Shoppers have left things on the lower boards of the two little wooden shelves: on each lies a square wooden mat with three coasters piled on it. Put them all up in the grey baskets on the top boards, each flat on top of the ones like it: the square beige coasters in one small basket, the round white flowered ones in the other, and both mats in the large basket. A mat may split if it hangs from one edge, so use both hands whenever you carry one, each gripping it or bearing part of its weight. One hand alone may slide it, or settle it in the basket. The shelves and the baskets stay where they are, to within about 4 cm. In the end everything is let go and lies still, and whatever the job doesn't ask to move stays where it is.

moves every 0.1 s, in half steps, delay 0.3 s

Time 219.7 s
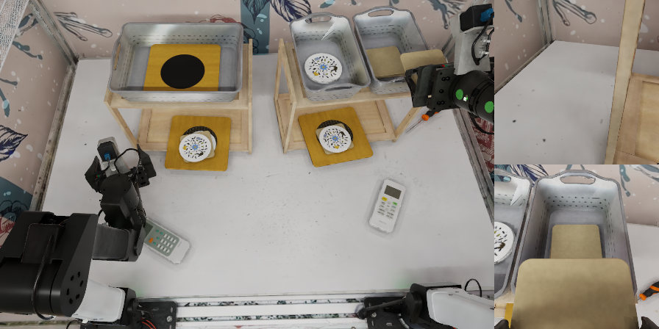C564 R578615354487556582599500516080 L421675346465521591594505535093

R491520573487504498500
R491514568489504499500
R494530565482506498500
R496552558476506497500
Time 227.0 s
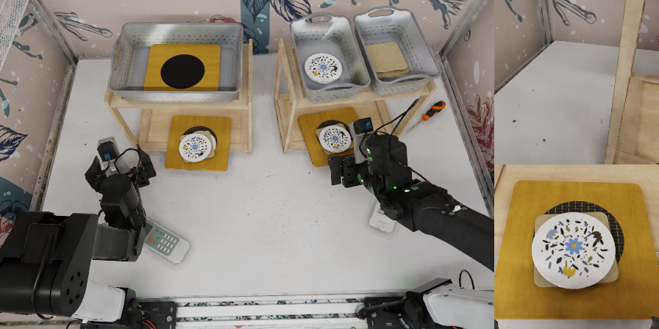C564 R558680346484566573598499522092 L421675346465521591594505535093

R495492521510500505500
R496488517508498503500
R498484513508500503500
R499484511507500505500
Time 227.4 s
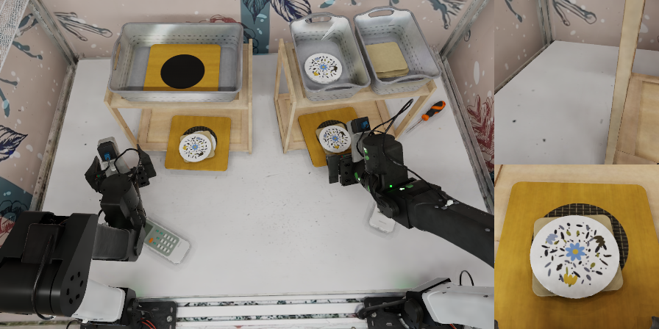C564 R557682348484565574598499522092 L421675346465521591594505535093

R499484511507498505500
R499484511507498505500
R498484510507498505500
R495484510508498503500
R495484510508498503500
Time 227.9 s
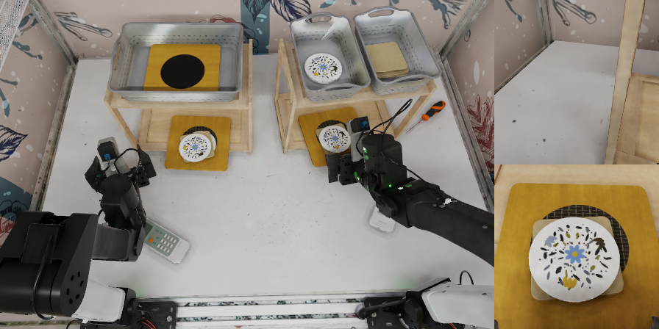C564 R557683348484565574598499521092 L421675346465521591594505535093

R495486510508498503500
R497486508506498503500
R497486508506498503500
R495486507506498503500
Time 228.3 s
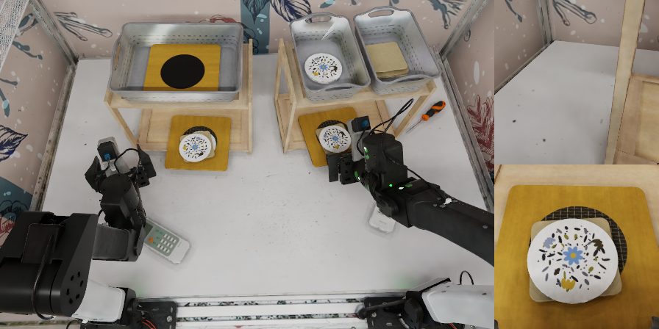C564 R558682348484565575598500521092 L421675346465521591594505535093

R495488507506498503500
R495486507506498503500
R497486508506498503500
R497486508506498503500
R495488507506498503500
R495486507506498503500
R495486507506498503500
R497486508506498503500
R497486508506498503500
R495488507506498503500
R495486507506498503500
R495486507506498503500
R497486508506498503500
R493494528506498503500
R488500549506498503500
R483502564506498503500
R479486573512498505500
R481472568517496507500
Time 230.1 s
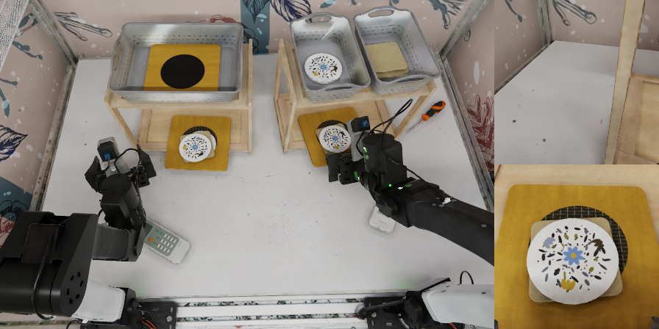C564 R558684349485566574598499521092 L421675346465521591594505535093

R483474559517496507500
R486478550514496506500
R486480545512496505500
R488480540512496505500
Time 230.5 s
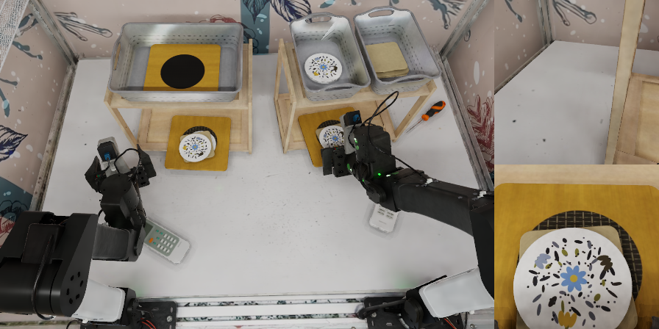C564 R556688356485567573598499520092 L421675346465521591594505535093

R490480536511496503500
R490486531510498505500
R492492526508498503500
R495496524507498502500
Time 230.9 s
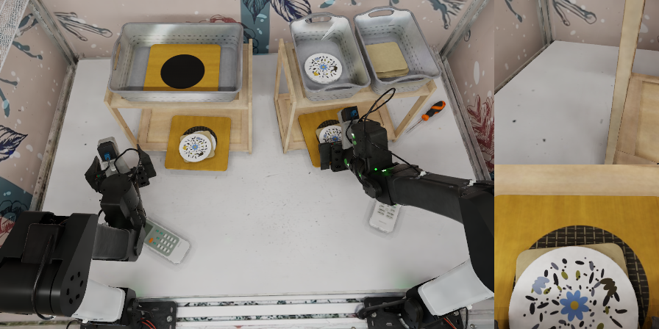C564 R555689359485566574598500521092 L421675346465521591594505535093

R496494520504498502500
R496496514
R497496511
R498496510
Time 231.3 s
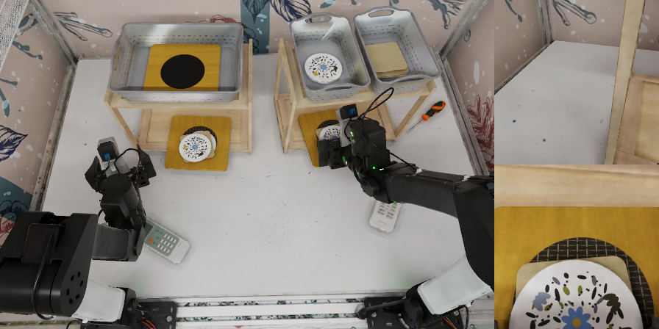C564 R554689362484563576598500521092 L421675346465521591594505535093

R498496510
R498496510
R498496510
R498496510
R498496510
R498496507
R498496504
R499496501
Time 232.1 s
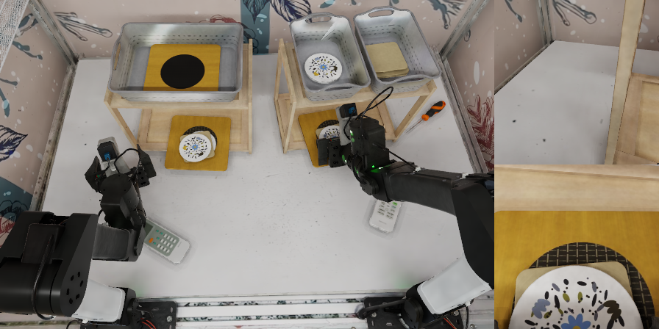C564 R554689363484563576598500521092 L421675346465521591594505535093

R499496501
R499496501
R499496501
R499496501
R499496501
R499496501
R499496501
R499496501
R500496503
R501496501
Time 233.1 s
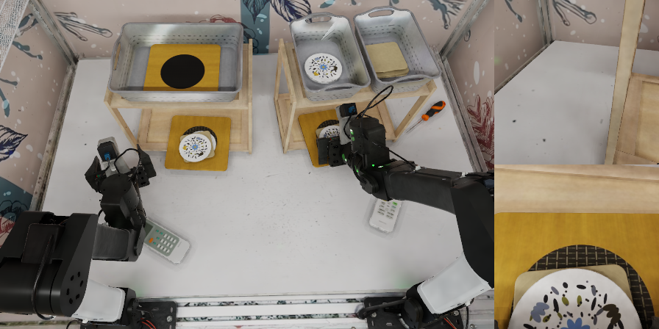C564 R554689363484563576598500521092 L421675346465521591594505535093

R501496501
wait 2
R501494501
R501492501
R501492501503500500495
R500492500503500500495
R499492501503500500494
R499492501503500500494
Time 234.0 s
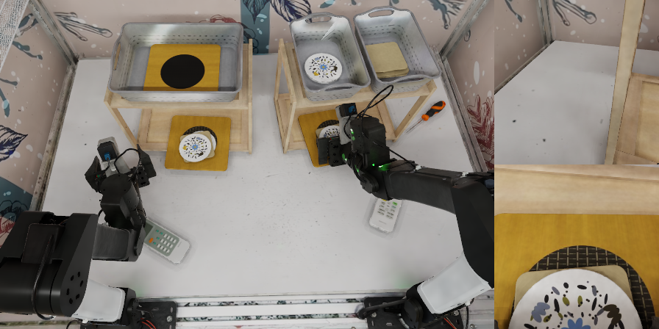C564 R554689363483563575598500522092 L421675346465521591594505535093

R499494501503500500494
R499492501503500500494
R499492501503500500494
R499492501503500500494
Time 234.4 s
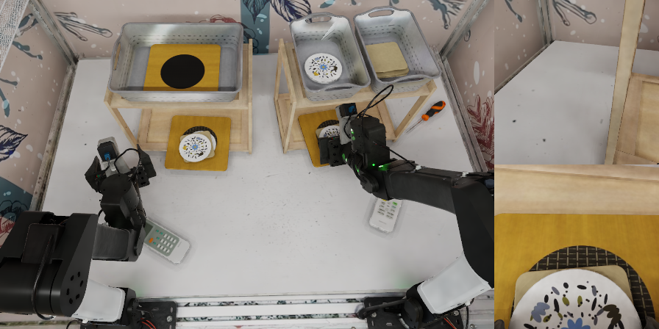C564 R554689363483563575598500522084 L421675346465521591594505535093

R499494501503500500495
R499494501503500500507
R500480500
R500468500
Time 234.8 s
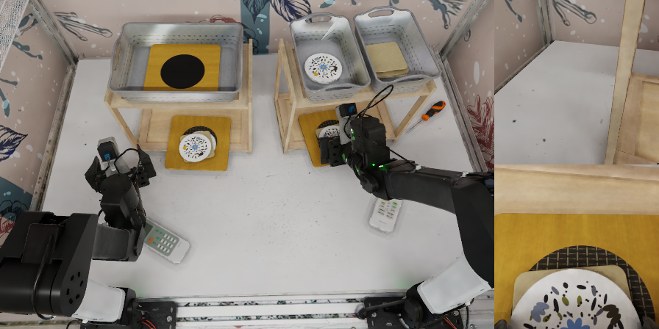C564 R554689363483563575598500522081 L421675346465521591594505535093

R504462480
R506456462
R512456438
R520470417
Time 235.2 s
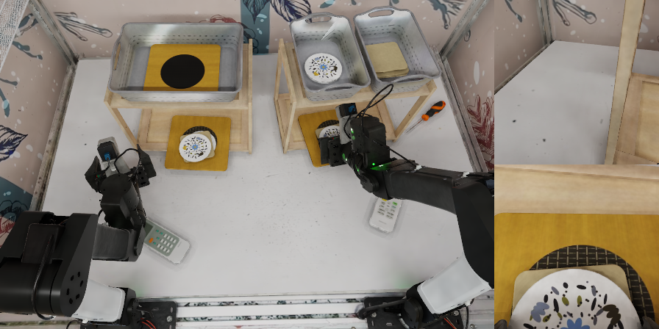C564 R554689363483564575598500522081 L421675346465521591594505535093

R520460406
R519444405
R511420417500504500500
R505410428500506500500
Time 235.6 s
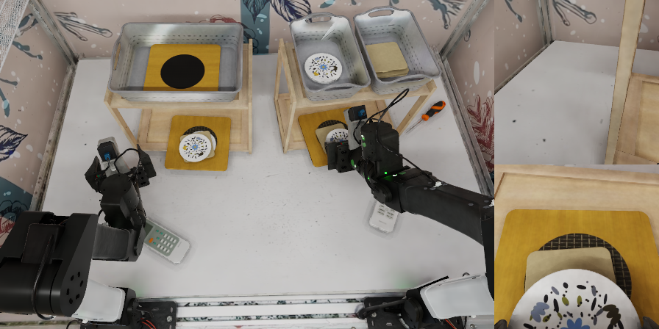C564 R556681355482562576597500522081 L421675346465521591594505535093

R496406445496510498500
R489392461497512497500
R489380473499514499500
R491380473500514497500
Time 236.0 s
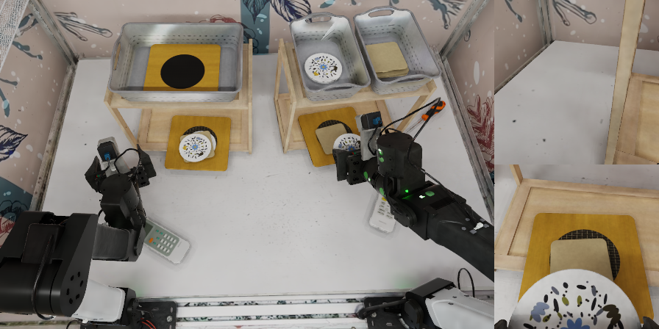C564 R556666343480559578597501524081 L421675346465521591594505535093

R494382476500516497500
R493382480500516497500
R490386501500516497500
R486398523497516494500
